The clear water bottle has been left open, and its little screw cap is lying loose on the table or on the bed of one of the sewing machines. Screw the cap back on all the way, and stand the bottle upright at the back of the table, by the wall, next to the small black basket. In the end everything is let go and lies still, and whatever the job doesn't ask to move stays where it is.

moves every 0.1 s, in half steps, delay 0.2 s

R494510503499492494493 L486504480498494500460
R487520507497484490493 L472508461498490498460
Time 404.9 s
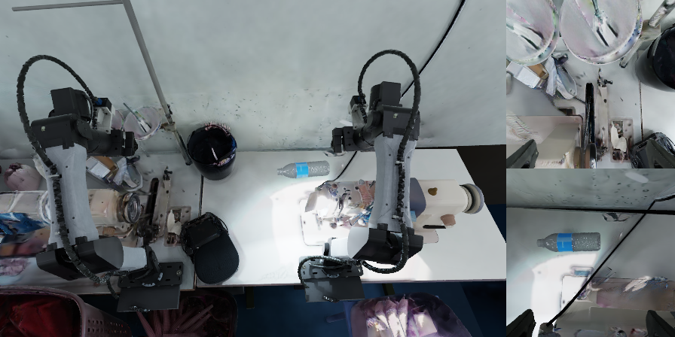C557 R569654371496589545600501507092 L407651368499586551600500503084

R474540513494472479500 L448516424496480498479
R468550519493462471500 L437518394496476498500
R463558524494454465500 L434522372494472495500
R465560528496450461500 L439530362492472495500
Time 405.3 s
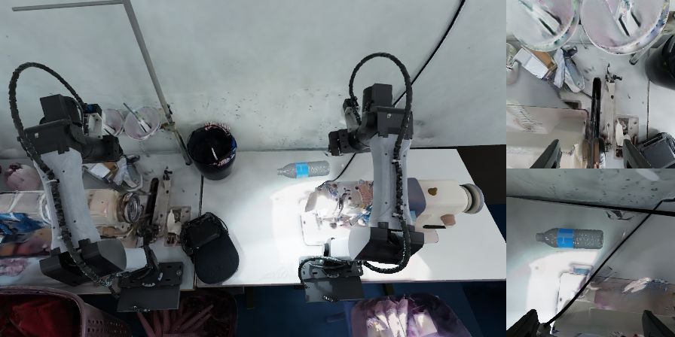C557 R565660372496591541598496519087 L397653360492587549599500516054

R464566532497448457500 L445538365491472493500
R464568534495446455500 L452544374489476491500
R464568536495446455500 L457546382491478491500
R464568536497446455500 L458550387493480491500
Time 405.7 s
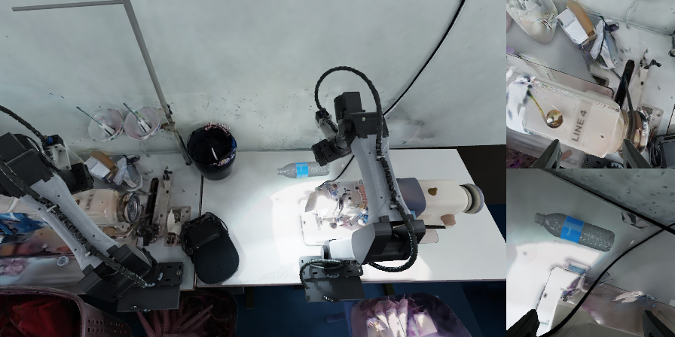C557 R556672375503594535585479549087 L380659334479589540590501544054

R464568534497446455500 L456562390497478494500
R464568534497444455500 L454570394498478496500
R464568534497444455500 L447594418500478498500
R462570534497444455500 L436608439502478502500
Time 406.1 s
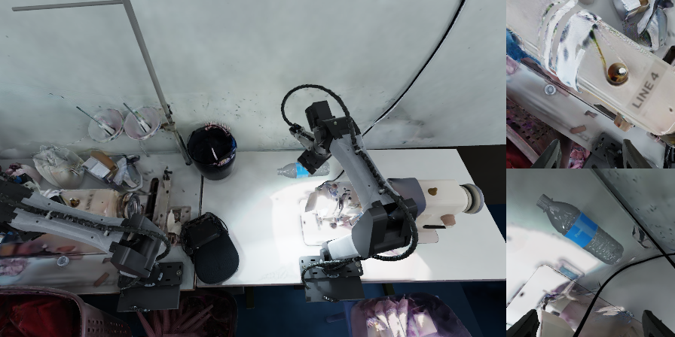C557 R549683377511594533564468570087 L372669314476592531578499562054

R462570532497444455500 L428626464504476504500
R464570532497444455500 L418632475503470508500
R468570533497444455500 L413634482503464512500
R470570533497444455500 L411634484502460514500
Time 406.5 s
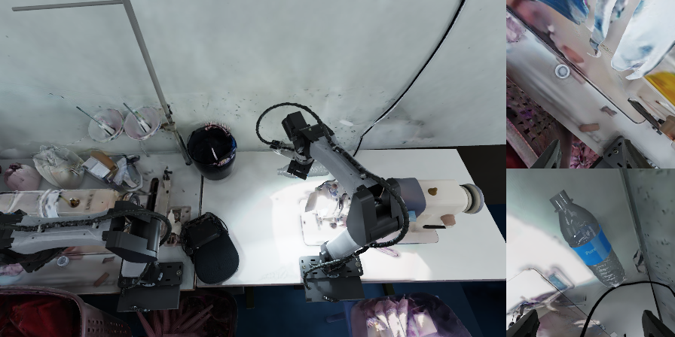C557 R541696381521592534530461587087 L363694305476593527568496573054

R479562530497450459500 L417614489500460514500
R487554527496454463500 L422594493500464516500
R499542526499468472500 L432562500500474516500
R505538523500480480500 L445544506502482514500
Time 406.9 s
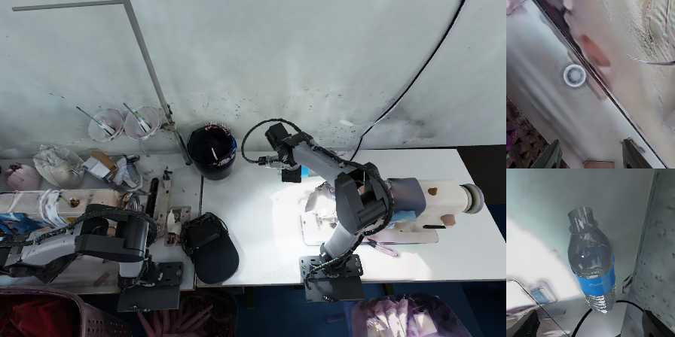C557 R538707385528589537501461592087 L355714304471593521554498584054

R506526515501488488500 L461522504503488512500
R507516509501494492500 L477510504503492508500
R508508503501496492500 L490502503502496504500
R508506501499498494500 L498502504
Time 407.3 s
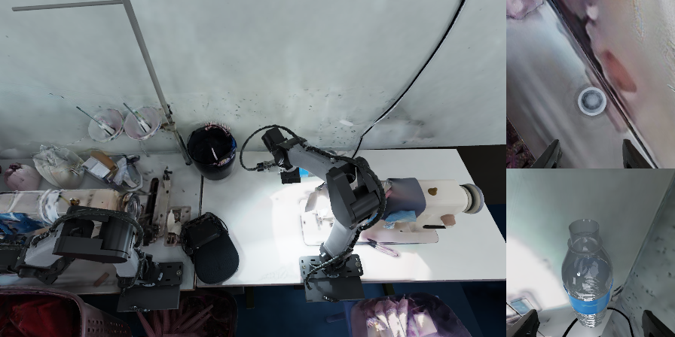C557 R537710387529587540493460591087 L349718304464591519549501587054

R508508497497500494500 L504504504
R511508495497500494500 L506506505
R509508495497500494500 L508506505
R511508495497500494500 L508506505
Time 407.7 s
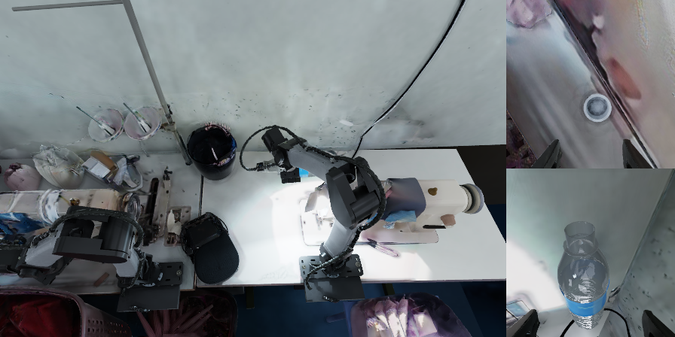C557 R537710388529587541492460591087 L348718304462591519549502587054

R509508495497500494500 L508506505
R509508495497500494500 L508506505
R509508495497500494500 L508506505
R511508495497500494500 L508506505
R511508495497500494500 L508506505
R509508495497500494500 L508506503
R509508495497500494500 L508506503
R509508495497500494500 L508506501
R509508495 L506504501
R509508495 L506504501
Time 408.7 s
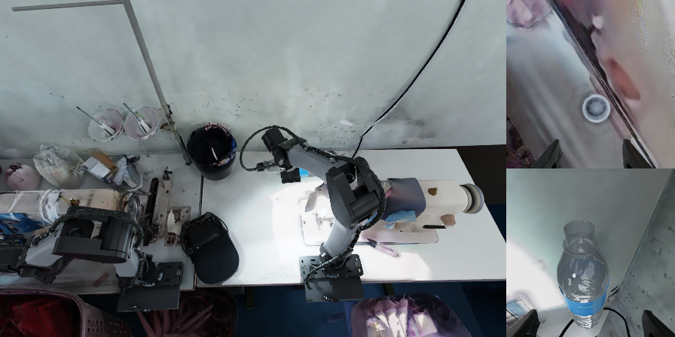C557 R538710388529586541492459591087 L348718304463591519549501587054

R507508495 L506504501
R507508495 L506504501
R505504494 L506504501
R505502494 L504502502
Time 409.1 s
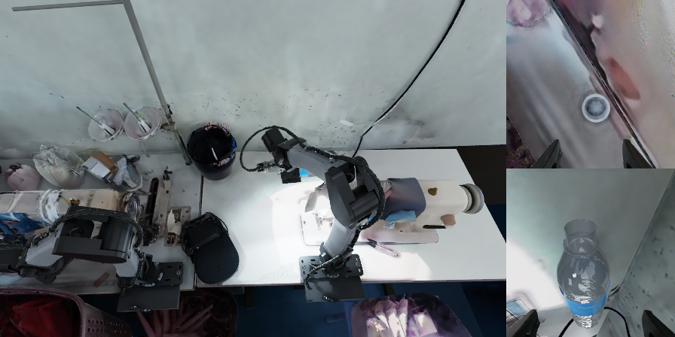C557 R538710388531586541492460591087 L348718304463591519549501587054

R505502494 L504502502
R505502494 L504502500
R505502494 L504502500
R502502496 L504502500
R502502496 L504502502
R518518504 L493516511
R533536512 L481528522
R534552518 L475542523
R527558527 L470544517
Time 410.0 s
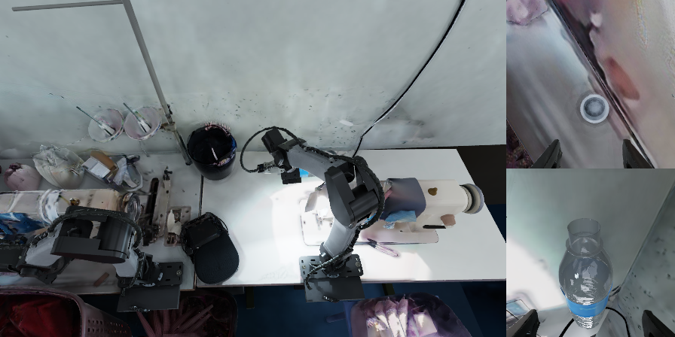C557 R540713388532586540491461592087 L348721306465592520549500587054

R509548531 L471536507499496506500
R501536530505496507500 L471526505499496508500
R497522526505498507500 L473514503499498508500
R496514520505498507500 L478508502499498506500
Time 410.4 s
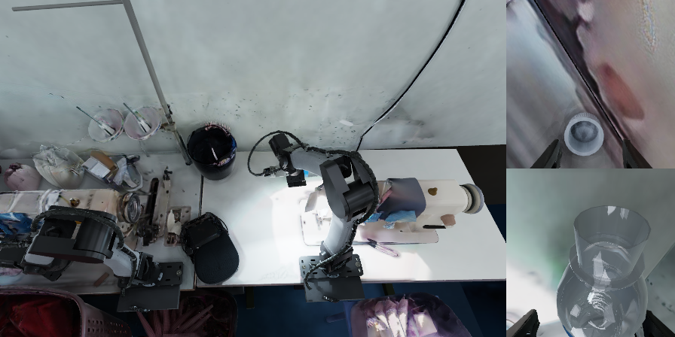C557 R545722390534586538491463592087 L345728308466592520549499587054

R494510513503498506500 L490510501
R495506508501498506500 L496510500
R496504504499500506462 L500510498498500498466
R496504504500500504462 L502510498498500498466
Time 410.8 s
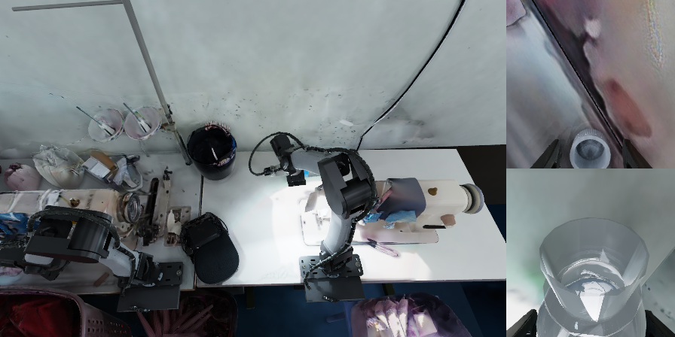C557 R545723392533586540490461591078 L343728309463591521549500587045

R494504501500500504481 L502508496498500498483
R494504501500500504490 L504508498498500498491
R494504501500500504490 L504508498498500498491
R494504501500500504490 L504508498498500498491
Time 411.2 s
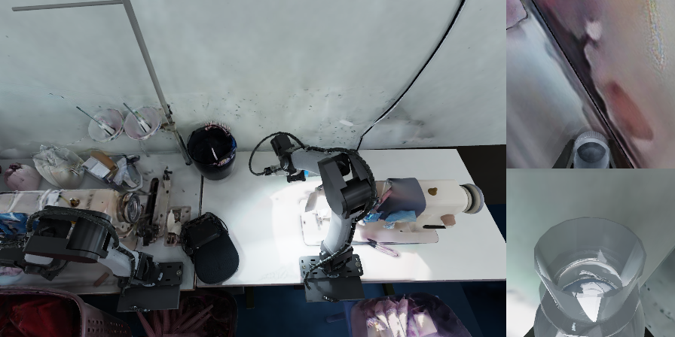C557 R545723392533586540490461592059 L343728308464591520549500587029

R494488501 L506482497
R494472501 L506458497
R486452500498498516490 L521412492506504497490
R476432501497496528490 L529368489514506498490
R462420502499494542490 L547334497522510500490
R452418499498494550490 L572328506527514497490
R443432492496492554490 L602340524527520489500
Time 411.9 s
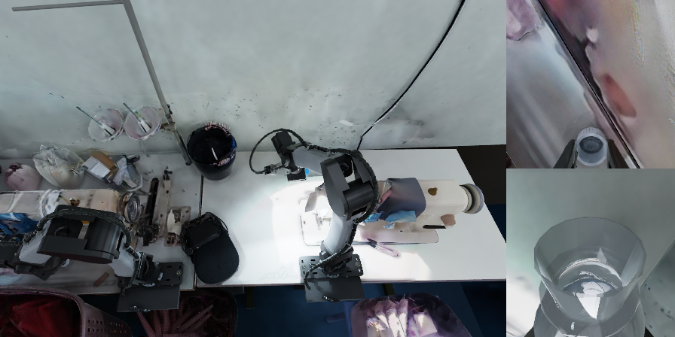C557 R544717392526589538493462592059 L344712306462590523548497588019

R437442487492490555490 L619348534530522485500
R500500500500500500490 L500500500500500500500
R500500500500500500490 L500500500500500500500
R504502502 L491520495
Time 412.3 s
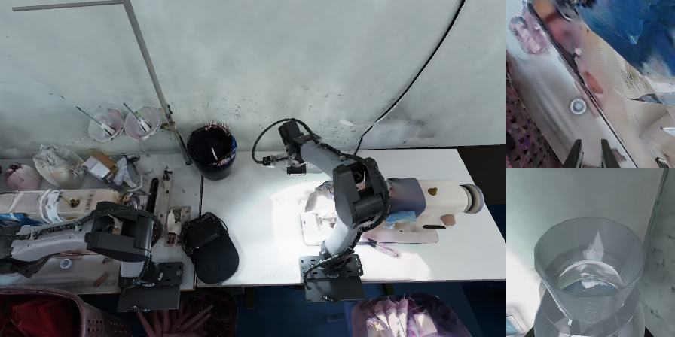C557 R540711391510593536498464593059 L353692307463587533552490585018

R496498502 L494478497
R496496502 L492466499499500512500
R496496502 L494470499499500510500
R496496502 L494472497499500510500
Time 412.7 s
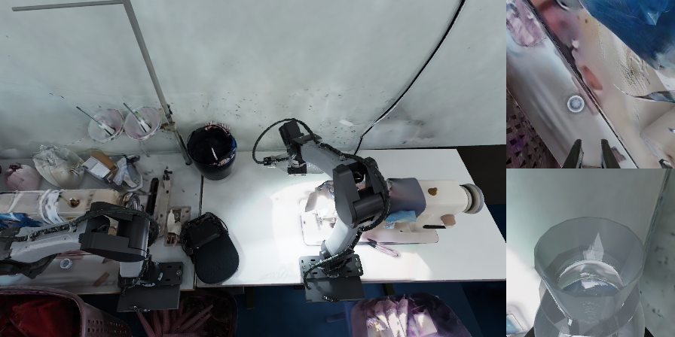C557 R540712391511592536498464593059 L353696307466588532552489585018

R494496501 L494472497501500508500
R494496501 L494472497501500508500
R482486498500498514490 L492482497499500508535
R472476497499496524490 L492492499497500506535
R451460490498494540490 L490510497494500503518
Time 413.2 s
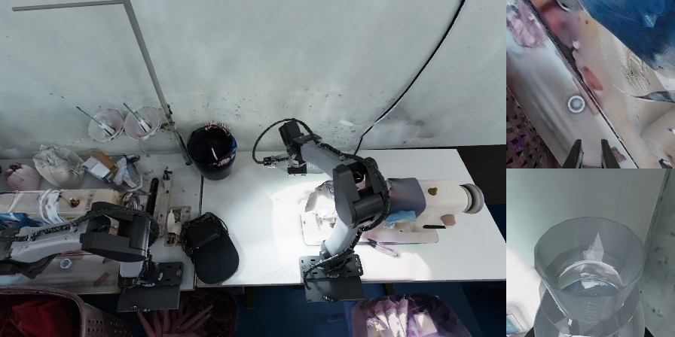C557 R540712391510593536498464593059 L353696307466588532552489585043

R433442488498494554490 L489530493492498503500
R419426487498494570490 L491550493490498499500
R407418489497494580490 L491558491488498497500
R401420487495492584490 L485556490488498499500
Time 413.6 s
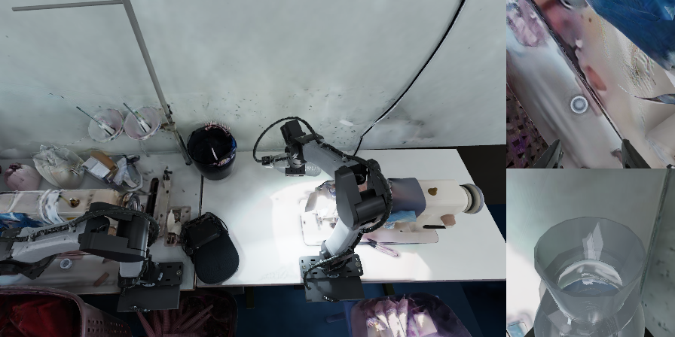C557 R534709389493594533501467594059 L353701306467590529551491585052

R395422484490490585490 L481556488488496501500
R395424486490488587490 L479556490486496500500
R396420490490488589490 L479556492486496500500
R400420493490488591490 L476554495486496502500
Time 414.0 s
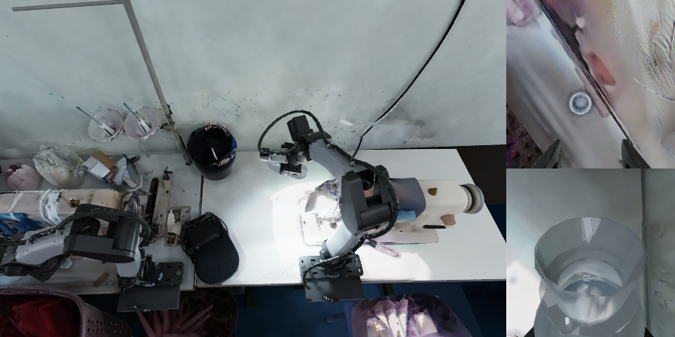C557 R521702386456586526510477597059 L353713305472593523550494586052

R403426489488486591490 L476554497486496502500
R409446486484484589490 L474548499489496505500
R415458488480480588490 L470542501493496507500
R432476492481480578490 L470530499497496508500
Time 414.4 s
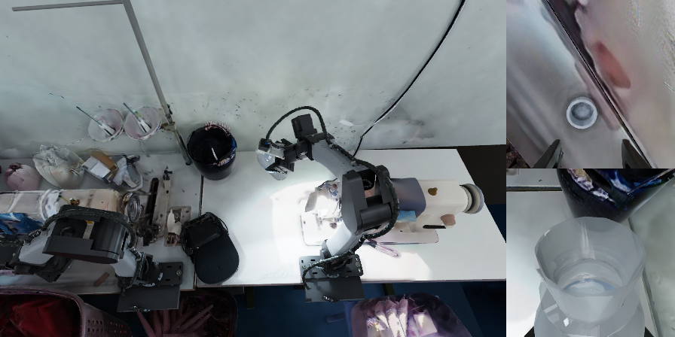C557 R509696384426565518513488598059 L351724306475595517550497587052

R448484496484480569490 L472522501499498508500
R464488498492484551490 L476512501499498508500
R474492501500488538490 L482508502499498508500
R484492500503492527490 L488504503
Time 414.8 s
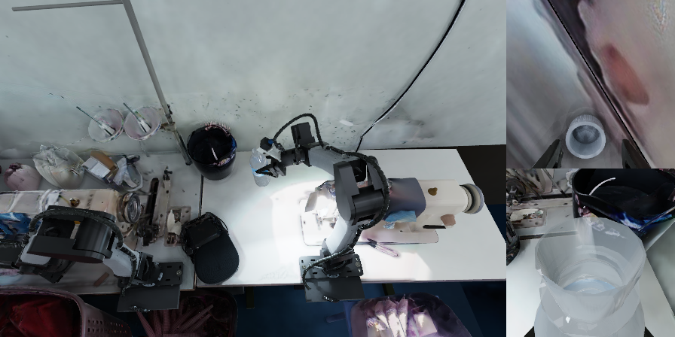C557 R503700384411546508510501599059 L349728306474595516549499587052

R490494501504494519490 L490504501
R492494499500494514490 L494504501
R494492499499496510490 L496504500
R496492498497496510490
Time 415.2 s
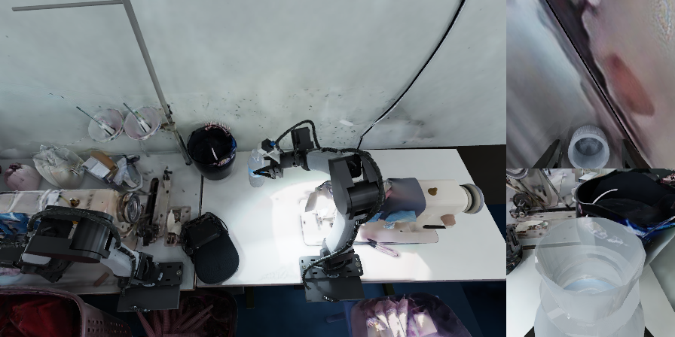C557 R501701384408539508508499600059 L347728306471594516549500587052

R496492496497496508490
R496492496497496508490
R496492496497496508490
R496492496497496508490
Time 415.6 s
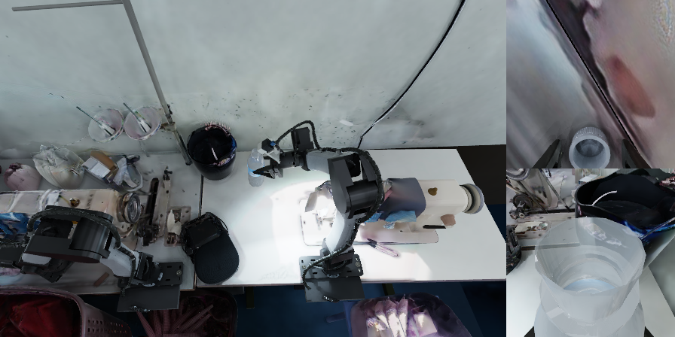C557 R501701384408538508508499600059 L347728306471594516548500588052

R496492496497496508490
R496492496497496508490
R496492496497496508490
R498492496497496508490
R498494496497498506490 L502504500
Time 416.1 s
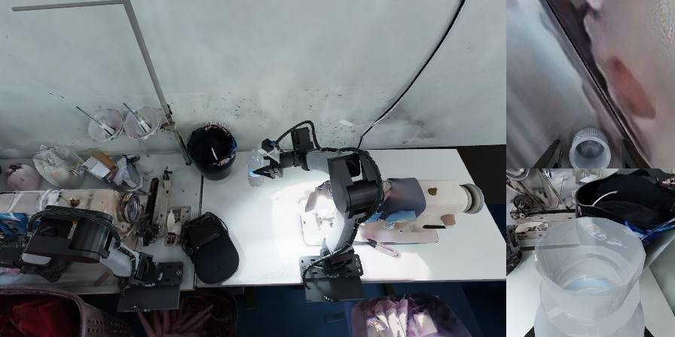C557 R501701384407537507507500600059 L347728306470594516548500588052

R500494498 L502504500
R500496498 L502504498
R500496498 L502504498
L502504500
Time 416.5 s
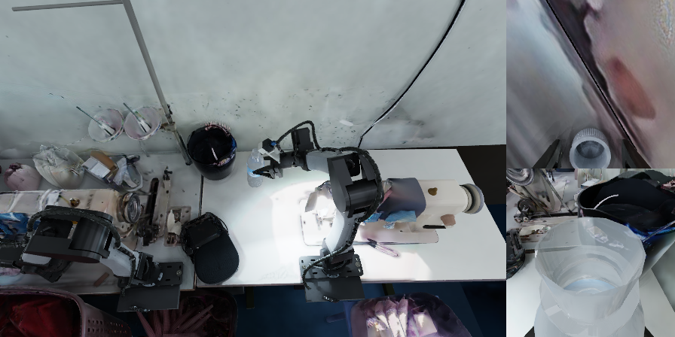C557 R501700384407536506507501600059 L347728306470594516548500588052

L502504498
L502504498
R500496500 L502504498
L502504498
L502504498
L502504498
L502504498
R500502500 L502504498500500498490
R500506500 L502504498500500498490
R500508500 L504504498498502498487
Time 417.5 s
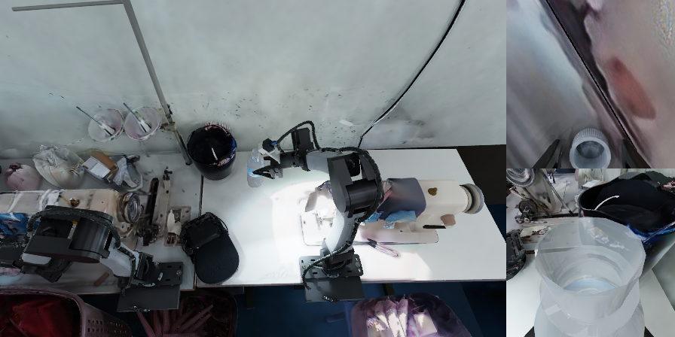C557 R501700384407535506506501600059 L347728306470594516548500588048

R500512500 L506504499498500498492
R500510500 L506504499498500496481
R500508500 L508504497498500496484
R500508500 L508504497498500496491
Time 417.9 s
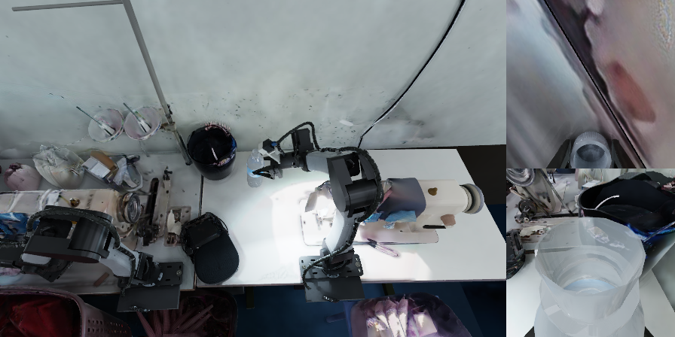C557 R501701384406534506506500600059 L346728307469594516548500588029

R500508500 L508504497498500496492
R500508500 L508504497498500496492
R500508500 L508504497
R500508500 L508504497
R500508500 L508504497
R502508500 L508504497
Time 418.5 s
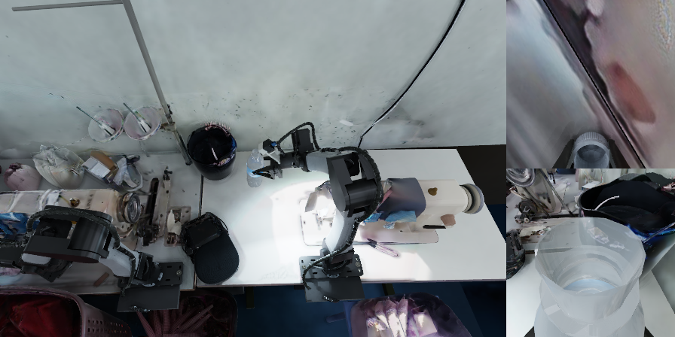C557 R501701384406534506506500600059 L346728307469594517548500588029

R502508500 L508504497
R502508500 L508504497
R502508500 L508504497
R502508500 L508504497
R500508500 L508504497
R500508500 L508504497
R500508500 L508504497
R502508500 L508504497
R500508500 L508504497
R502508500 L508504497
R502508500 L508504497
R500508500 L508504497
R500508500 L508504497
R502508500 L508504497
R502508500 L508504497
R500508500 L508504497
R500508500 L508504497
R502508500 L508504497
R502508500 L508504497
R502508500 L508504497
R502508500 L508504497
R502508500498500496526 L508504497
R502508500498500496526 L508504497
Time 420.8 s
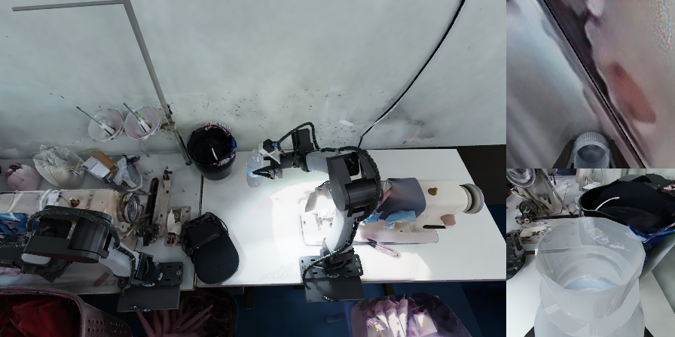C557 R501701384406534505506501600063 L346728306469594516548500588029

R500504500500500498517 L508504497
R498486504506500501500 L508504497
R497478506510500503500 L508504497
R498478504510500503500 L508504497
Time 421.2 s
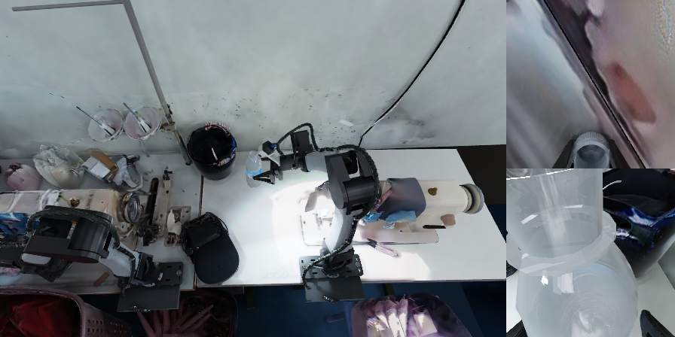C557 R501704383407536504507505600084 L346728306469594516548501588029

R506474503510498503500 L510478497
R516468504510498503500 L510454497
R530458501510498503500 L527408495506504497490
R538446502509498505500 L537366494512506501490
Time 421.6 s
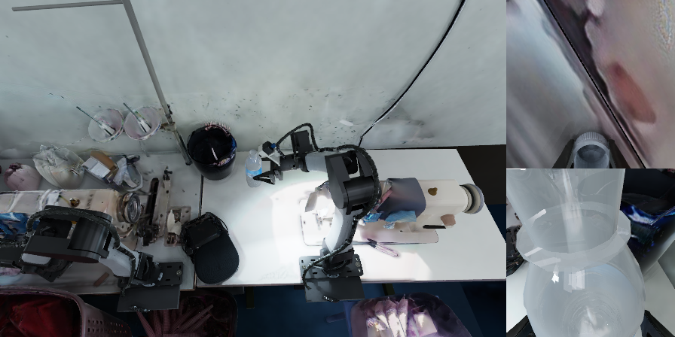C557 R502705383407537504507506600084 L347728306471595516548500588029

R542432501513496506500 L554332504517510506490
R543422497515494508500 L575328512522512502490
R534408488519494512500 L601338530523518495490
R525400477518494516500 L618348539523518491490
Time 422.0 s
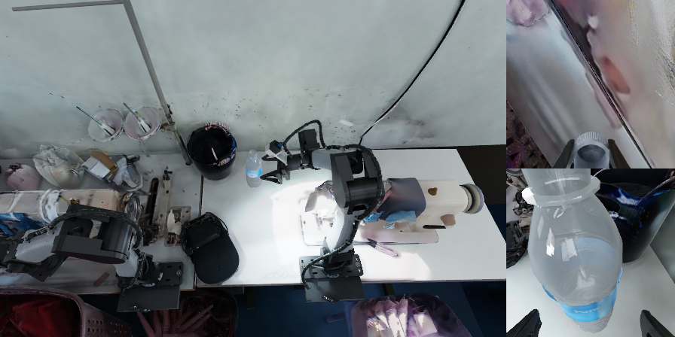C557 R511703384408540507510507599084 L352703305467592521550498587029

R504384462522496523500 L631356553523520489490
R489374453523496525500 L638360562525520489490
R474376441521496527500 L647374575528524487490
R466378444521494527500 L651384585530524485490
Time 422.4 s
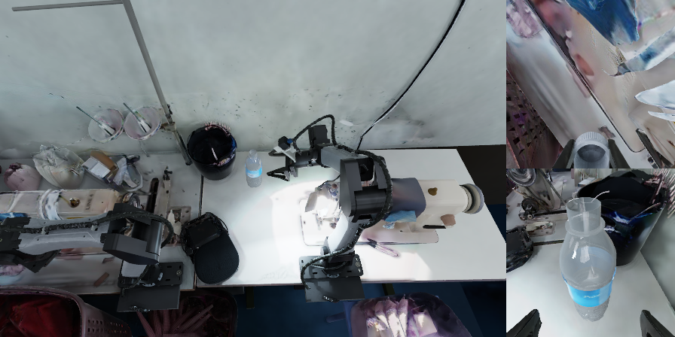C557 R514693380407535510511501599084 L365683310469590530555491583029

R454386441519492526500 L662408595532526480490
R449392438519490526500 L666424597535526478490
R445396433517490524468 L672442584536528470490
R445396433519490524468 L667450569536526464490
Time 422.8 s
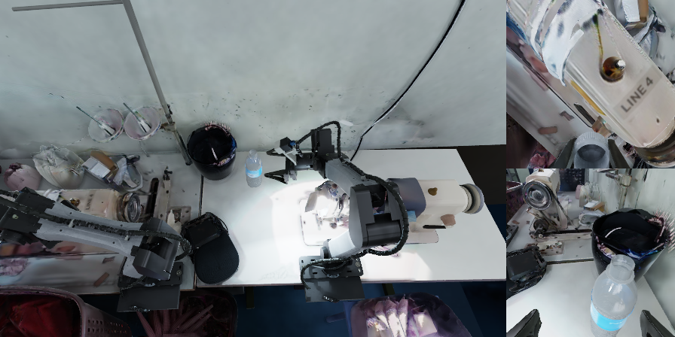C557 R508680370404525510510496599076 L389668327483586548571477566029

R445400431519490524484 L662452548535526458490
R447406434519492524500 L663452538533530455490
R449410434519494526500 L657452522532532449490
R449410432519496528500 L653450513532534447490
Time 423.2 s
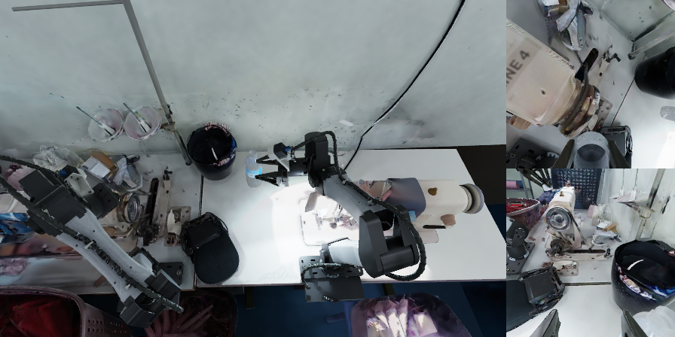C557 R499671358401516504503493600053 L415663336512579560579456543029

R452410430520498532500 L640450506530532445490
R452406430520498534500 L637446501529536443490
R455406431520500538500 L625440498529536443490
R457406431519500542500 L619434495529536441490
